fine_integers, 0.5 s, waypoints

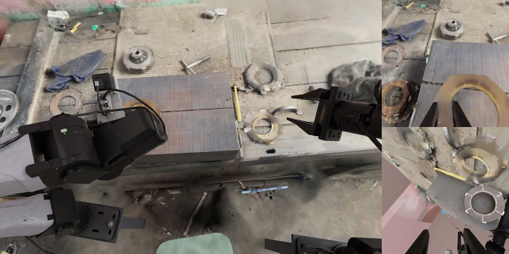R 293 -173 152, 43 66 -62, -85 6 -53, 46. L 227 213 154, 73 27 -63, 31 -95 -6, 19. Camera 24 2 597, 40 11 -91, 14 -99 -5
29264,-17264,15192,-17032,14552,1333,4585,22686,21273,15421,-26525,-3870,-12471,1891

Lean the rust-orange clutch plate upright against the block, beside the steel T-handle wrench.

29283,-17243,15219,-17029,14537,1342,4580,37786,20062,16790,-32102,-1833,-4461,1285
